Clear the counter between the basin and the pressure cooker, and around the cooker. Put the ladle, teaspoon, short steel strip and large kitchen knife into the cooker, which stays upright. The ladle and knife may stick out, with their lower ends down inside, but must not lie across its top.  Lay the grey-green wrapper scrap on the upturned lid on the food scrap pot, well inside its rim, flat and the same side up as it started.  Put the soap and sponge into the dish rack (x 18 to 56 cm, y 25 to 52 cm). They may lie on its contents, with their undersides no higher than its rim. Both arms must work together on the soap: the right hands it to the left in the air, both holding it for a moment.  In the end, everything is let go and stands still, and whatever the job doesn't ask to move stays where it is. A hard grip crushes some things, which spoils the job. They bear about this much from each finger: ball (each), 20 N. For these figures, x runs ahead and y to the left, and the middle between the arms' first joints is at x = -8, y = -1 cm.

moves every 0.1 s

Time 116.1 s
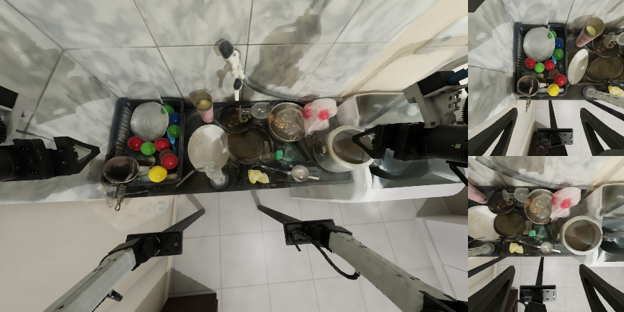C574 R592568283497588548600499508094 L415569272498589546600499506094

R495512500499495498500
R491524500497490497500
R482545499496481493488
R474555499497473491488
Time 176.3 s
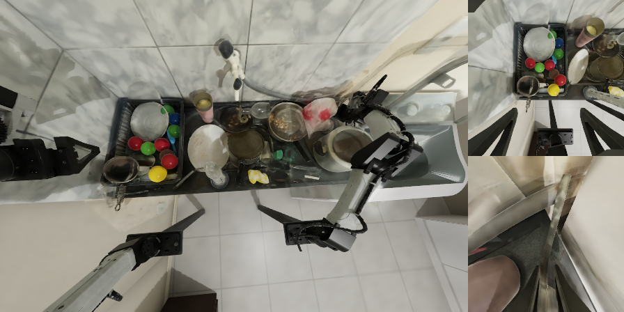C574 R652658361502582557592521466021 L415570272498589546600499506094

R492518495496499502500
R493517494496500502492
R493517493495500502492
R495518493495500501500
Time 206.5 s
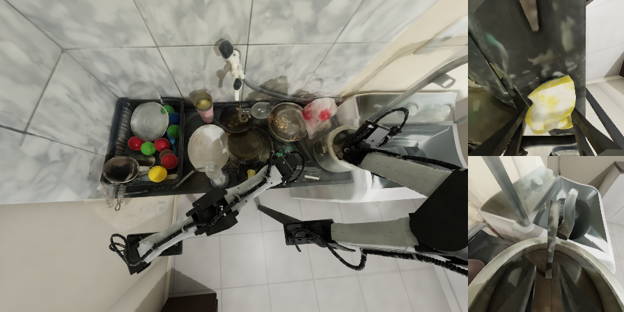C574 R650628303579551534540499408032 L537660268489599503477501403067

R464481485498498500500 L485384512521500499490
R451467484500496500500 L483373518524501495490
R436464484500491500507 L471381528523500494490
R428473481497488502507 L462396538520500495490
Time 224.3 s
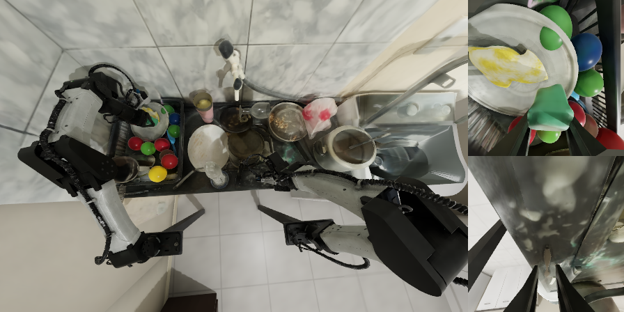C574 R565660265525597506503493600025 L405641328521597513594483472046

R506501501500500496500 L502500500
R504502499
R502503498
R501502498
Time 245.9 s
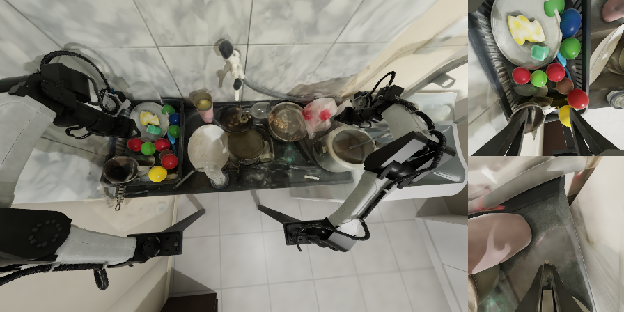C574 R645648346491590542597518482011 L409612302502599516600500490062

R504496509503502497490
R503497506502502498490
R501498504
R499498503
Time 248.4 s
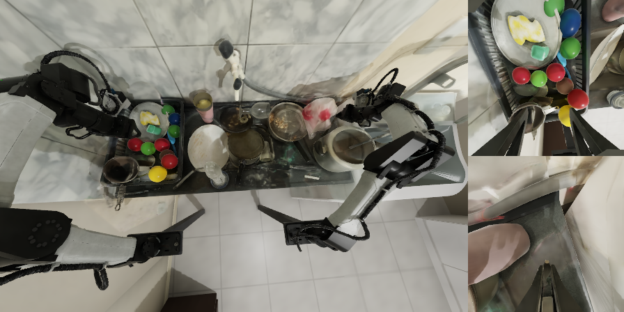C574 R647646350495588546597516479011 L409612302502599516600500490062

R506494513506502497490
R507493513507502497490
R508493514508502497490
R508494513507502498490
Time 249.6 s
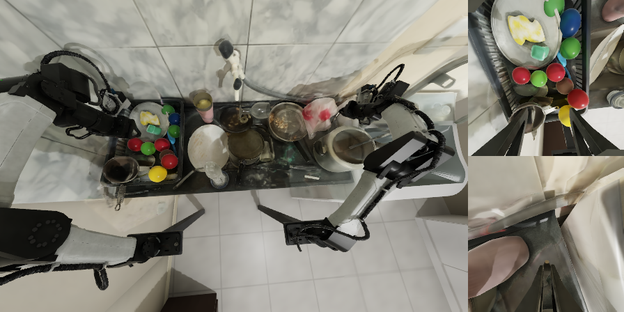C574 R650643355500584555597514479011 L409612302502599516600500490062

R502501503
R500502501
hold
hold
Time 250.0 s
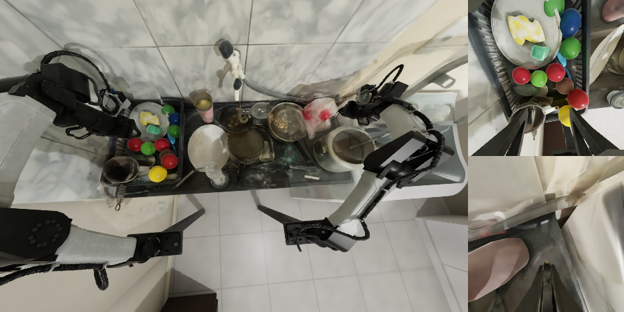C574 R650644356499583556597515479011 L409612302502599516600500490062

hold
hold
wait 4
R496499500499499501490
R492499500499498502490
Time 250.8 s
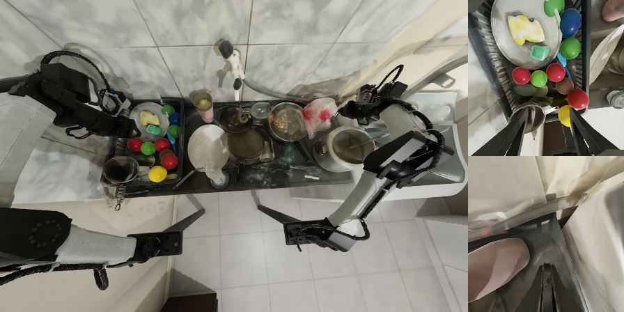C574 R649644356499583556597516480011 L409612302502599516600500490062

R490499500500497503490
R488499500500496504490
R488499501502494505490
R488498503503493505490
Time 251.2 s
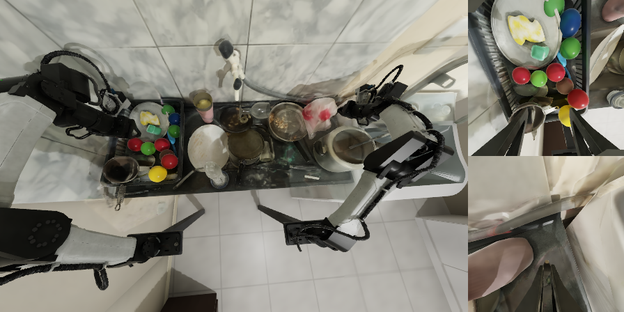C574 R647644356494581558596520482011 L409612302502599516600500490062

R491497505505493504490
R495497507506493502490
R499497509508493501490
R501497510508494500490
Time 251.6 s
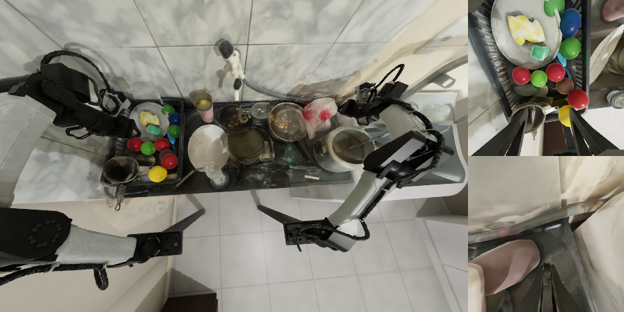C574 R645642359488578562596524488011 L409612302502599516600500490062

R504498510508495499490
R506499509508495498490
R512501508506499496490
R516502507505503495490
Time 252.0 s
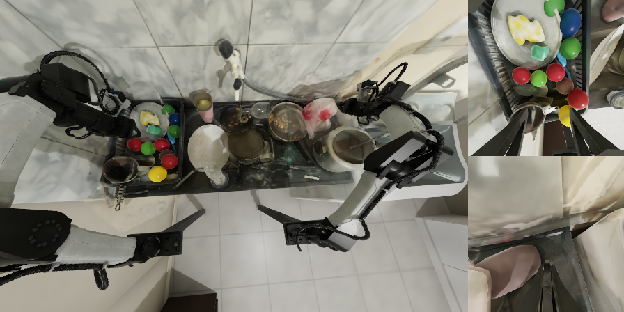C574 R646640362487573567597524492011 L409612302502599516600500490062

R519503506503505494490
R521503505502507493490
R520500504500508493490
R519496502498509494490
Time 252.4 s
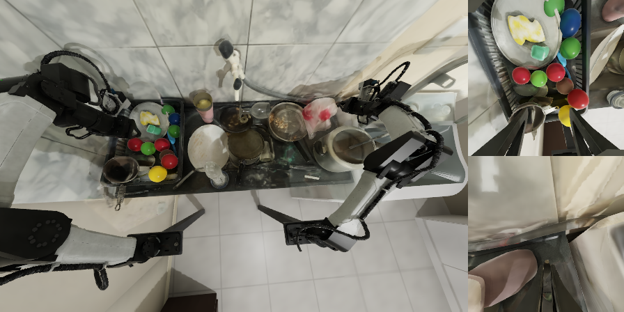C574 R648640363492572569597521489011 L409612302502599516600500490062

R515490500498508494490
R512483500498508494490
R510479495497506492490
R510474490496504491490
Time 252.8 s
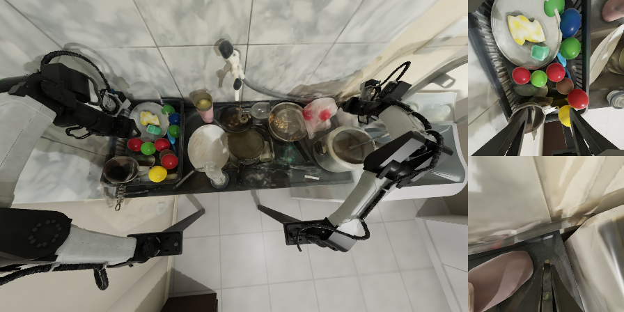C574 R651640362497574568597518484011 L409612302502599516600500490062

R510474484494502491490
R510472481493501491490
R511469481493500490490
R509468486495500490490
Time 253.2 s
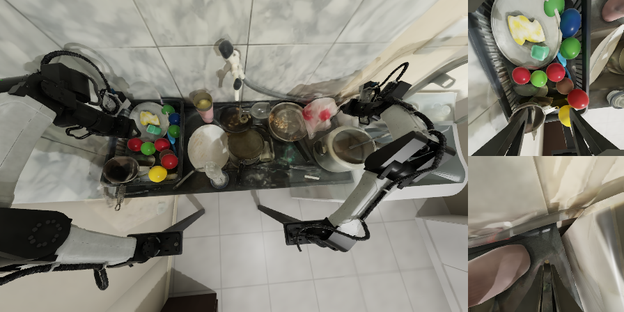C574 R651641359499578562597515483011 L409612302502599516600500490062

R510469487496499491490
R510470487496499491490
R510470487495499491490
R511470485495499491490
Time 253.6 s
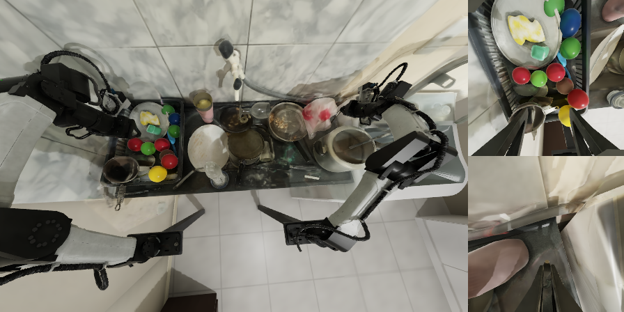C574 R650642356499581558598512484011 L409612302502599516600500490062

R512470486495499490490
R512469489497499491490
R512467492498500492490
R512467494499500492490
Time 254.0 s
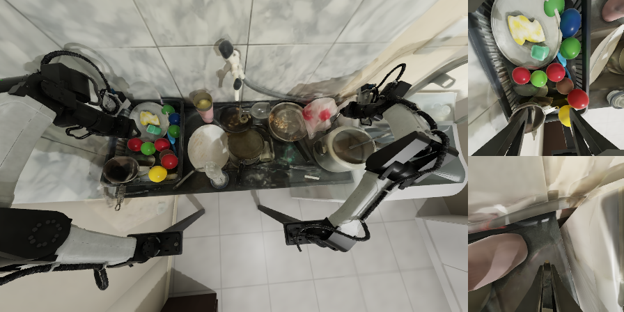C574 R650642354500584555598510485011 L409612302502599516600500490062

R513466495500501492490
R512467496501501493490
R512467497501501493490
R511468499502501494490
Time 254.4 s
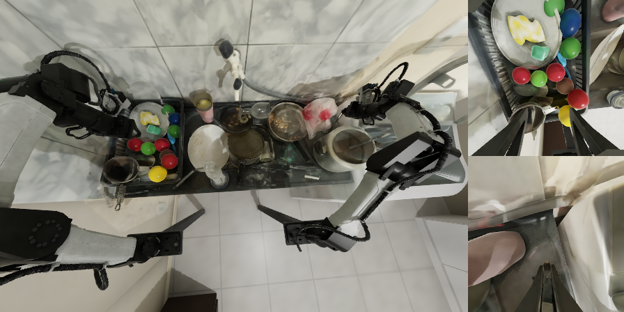C574 R652640353502585553599507485011 L409612302502599516600500490062

R509472501503500495490
R504484501502500497490
R500498500
R498508499
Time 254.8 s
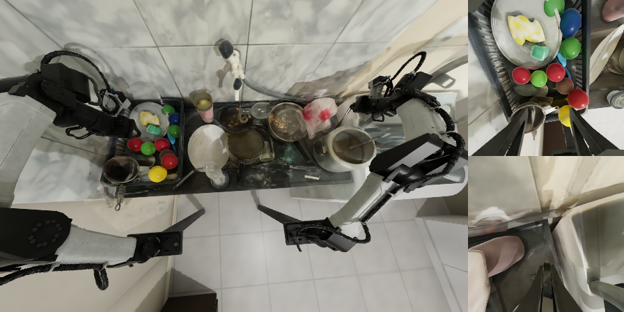C574 R654632353506582556599503485011 L409612302502599516600500490062

R497510499
R497510499
R498509500
R498510500
R498509500
R498509500
R498509500
R498509499
R499509499
R499509499
R499508500
R499508500
R499507500
R499507499
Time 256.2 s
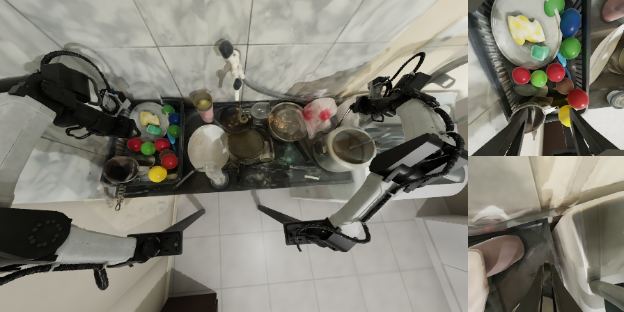C574 R654632353506583556599503485011 L409612302502599516600500490062

R499506500
R500503500
hold
R501497502
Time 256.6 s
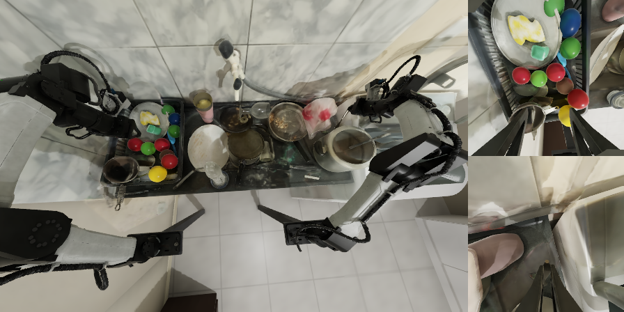C574 R654635353505584554599504485011 L409612302502599516600500490062

R500496502
R500496502
R497500499499500502490
R493503496498501504490
R488508494497502507490
R484514492495503510490
R483519493495503511490
R482520495495502511490
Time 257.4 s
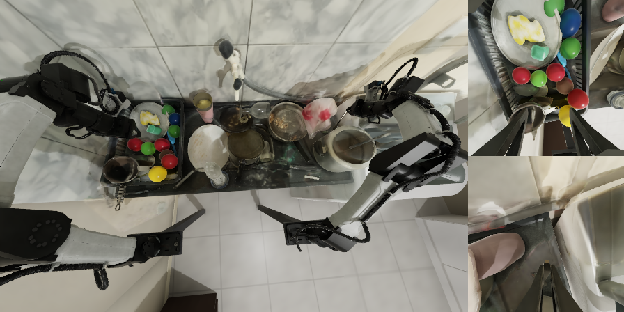C574 R653637352504585553598507482011 L409612302502599516600500490062

R482521495495501510490
R482520495495501510490
R483516496496500508490
R484513497497500507490
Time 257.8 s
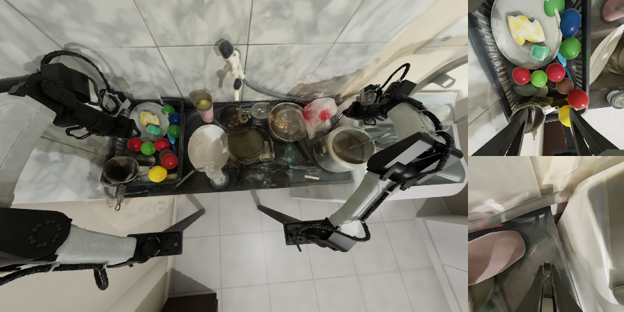C574 R652641351501586551597511480011 L409612302502599516600500490062

R484512498497499507490
R485514498497499506490
R486515499498499506490
R487511499498499505490
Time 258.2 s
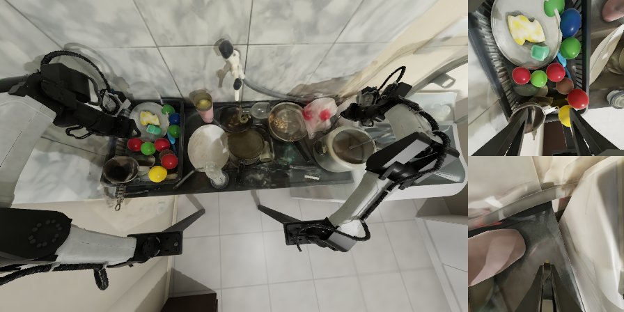C574 R651644351499587550597513479011 L409612302502599516600500490062

R487508500499499504490
R488506501499499504490
R489505501499499504490
R489502502500499503490
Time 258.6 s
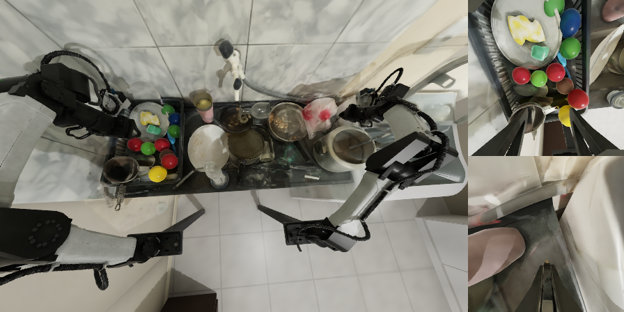C574 R650646350498587549597514479011 L409612302502599516600500490062

R489502502500499503490
R491501501
R494500501
R497500500
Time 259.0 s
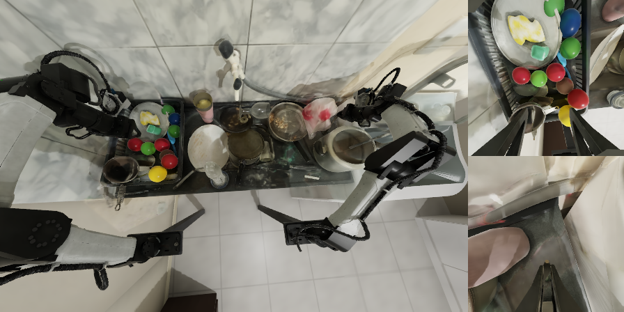C574 R648646351496587550597516480011 L409612302502599516600500490062

hold
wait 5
R501499502501501500490
R501498505503501501490
R502496508504502500490
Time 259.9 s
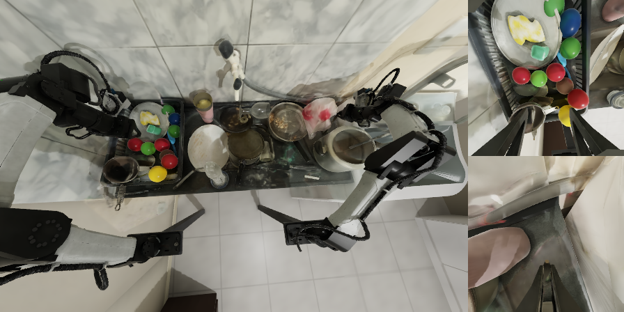C574 R648646351495587550596517480010 L409612302502599516600500490062

R502495511504503499490
R502496510504503498490
R501495511505501498490
R501495512505500497490
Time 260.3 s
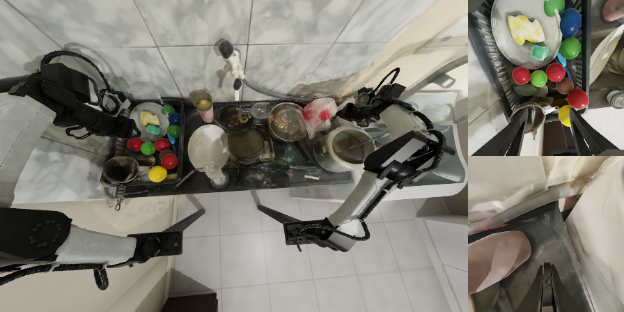C574 R648646353496585552596518478010 L409612302502599516600500490062

R501494511505499497490
R501493513507498498491
R502492513508497498491
R502492512507498499491
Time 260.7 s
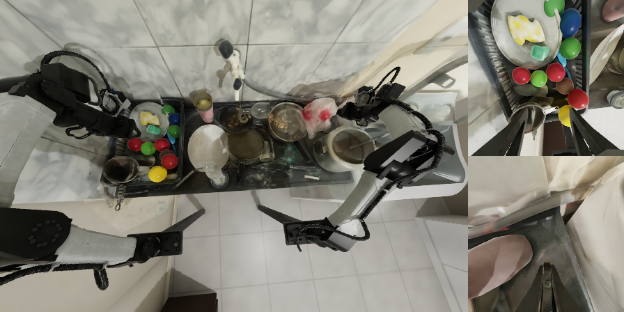C574 R647645355496583555596518480010 L409612302502599516600500490062

R502493509505498498491
R503494507504499498491
R503495506504499498491
R503495506503499498491
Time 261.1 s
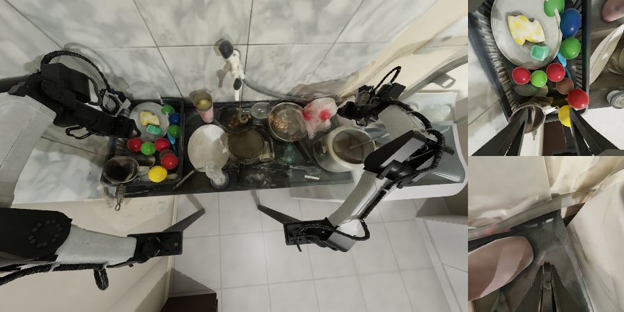C574 R647645356495582557596519481010 L409612302502599516600500490062

R502495505503499498491
R502495505503499498491
R502495504
R501496502
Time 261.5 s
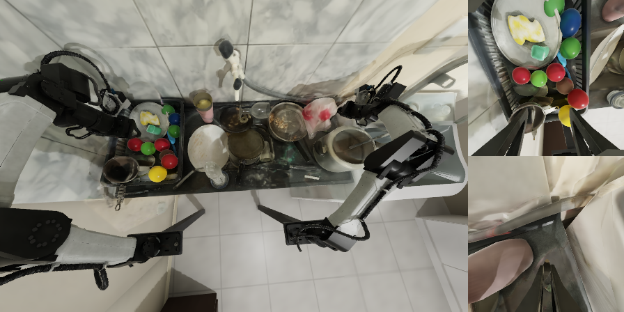C574 R648644357496581559597518481010 L409612302502599516600500490062

R501498501
hold
R500498500
R500498500
R500498500
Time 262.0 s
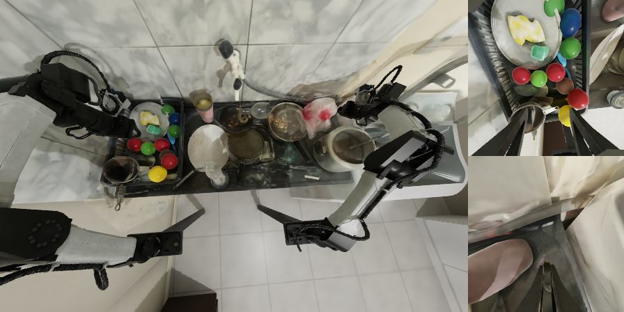C574 R648644357496581559597518482010 L409612302502599516600500490062

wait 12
R500492500
R500486499
R501478499500500499491
R501469499500500497491
R506461497501500494491
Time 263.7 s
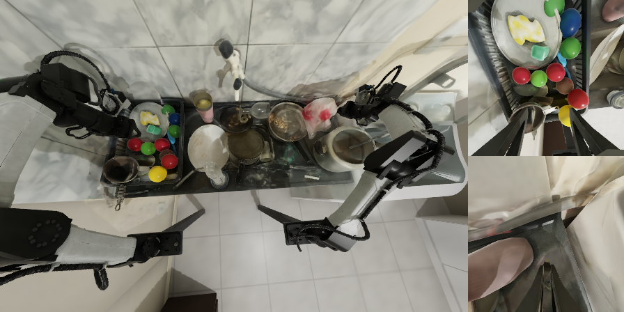C574 R647644356496582558597518482010 L409612302502599516600500490062

R511454495502500492491
R516452491501500489491
R521454488500501488491
R522463484499501488491
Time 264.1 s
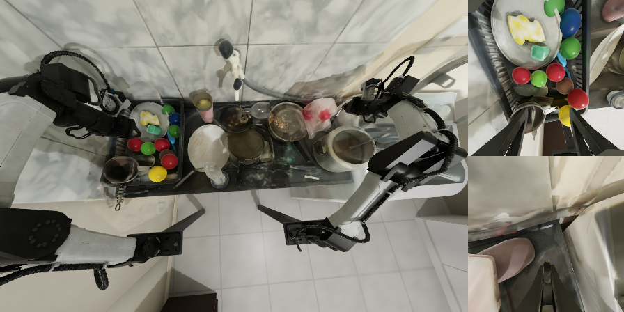C574 R648635356498580559598512486010 L409612302502599516600500490062

R522471482497501488491
R520479483497502491491
R517485485497503493491
R513490487497503495491
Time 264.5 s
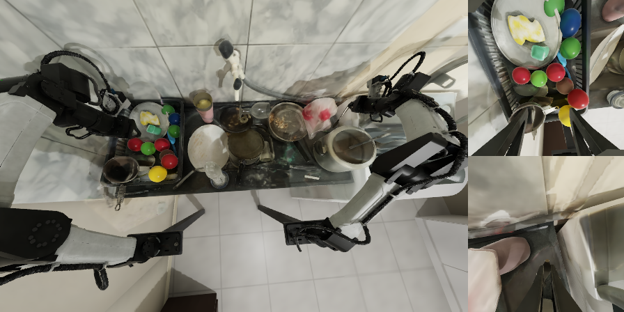C574 R651631354502580559599507487010 L409612302502599516600500490062

R511491488497503496491
R511489490498503497491
R511488490498504497491
R510488492498503497491
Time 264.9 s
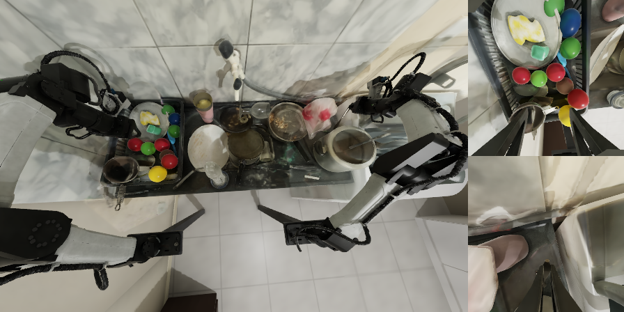C574 R652631352504582558599505486010 L409612302502599516600500490062

R507490495499503498491
R503494498
R501497501
R500498502
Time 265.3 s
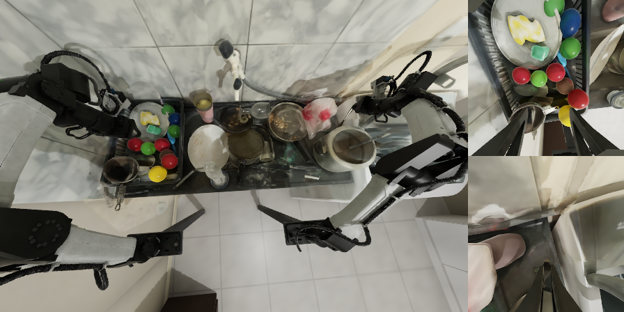C574 R654629351506582556599503484010 L409612302502599516600500490062

R500498502
R500498503
R500497503
R500497503
R500498503
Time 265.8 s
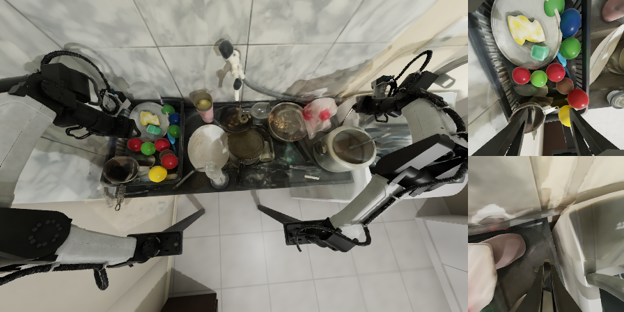C574 R654629351507582557599503484010 L409612302502599516600500490062

R500499502
hold
R499501501
R499502501
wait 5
R499490500502500500505
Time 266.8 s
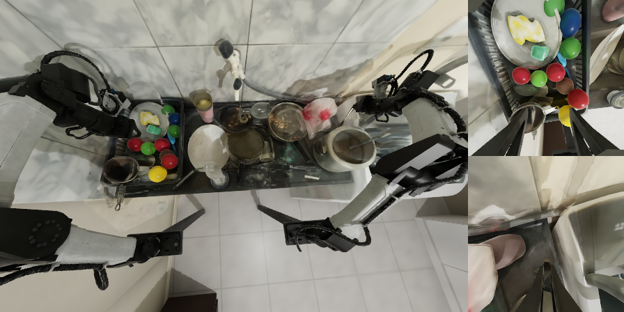C574 R654628351507582557599503484010 L409612302502599516600500490062

R498479499504500499500
R496459496507500499500
R493441494510499498500
R491428492513499498500
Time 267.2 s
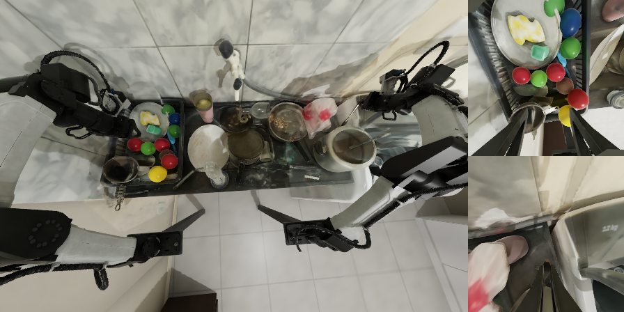C574 R653617350509579561599502484010 L409612302502599516600500490062

R488424490514499498500
R486432485512499500500
R484440480509499501500
R482457470503498502500
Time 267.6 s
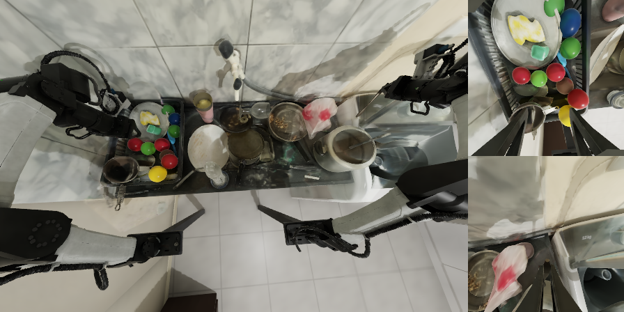C574 R650592346512569571599499484010 L409612302502599516600500490062

R480471461498498504500
R478494450492499505500
R477510443488500506500
R478533442485499507500
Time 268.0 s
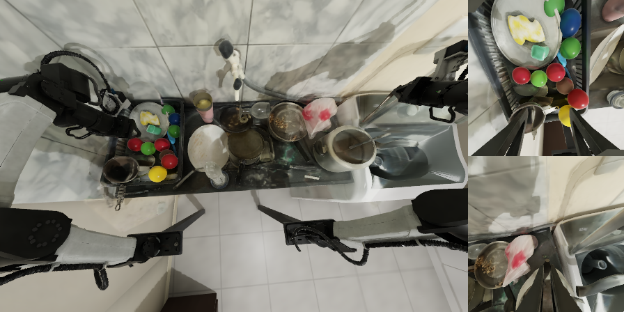C574 R644585332511572569598501483010 L409612302502599516600500490062

R481547445485499506500
R487562453486498505500
R492570461487498504500
R497568474491497502500
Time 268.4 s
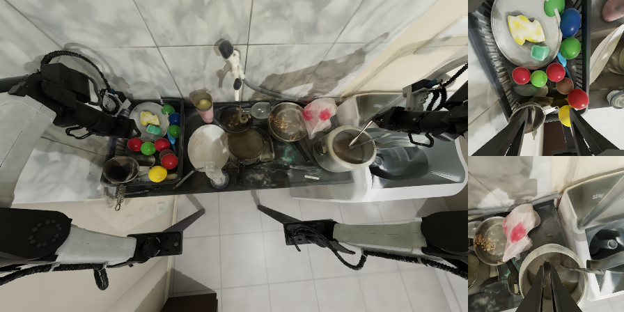C574 R638604316505583555598506481010 L409612302502599516600500490062

R501564481495497499500
R502556488498497498500
R504552493499498497500
R505546498500498497500
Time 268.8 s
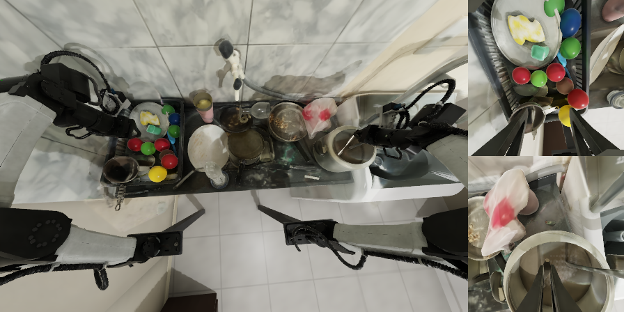C574 R637621310503586551598507482010 L409612302502599516600500490062

R506548500499498497500
R505550499497498498500
R504553497496499499500
R503549495496499499500
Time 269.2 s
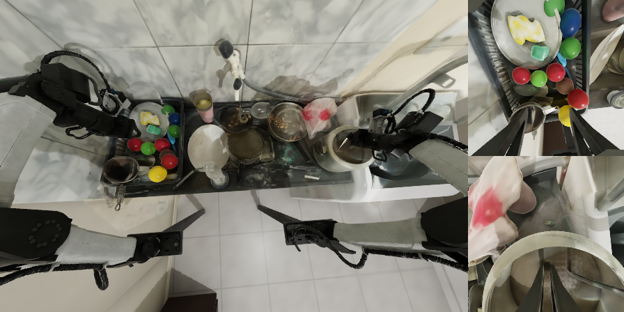C574 R638630311504585552598506482010 L409612302502599516600500490062

R503543495496499499500
R503536495496499499500
R502532495496499500500
R500528493496499500500
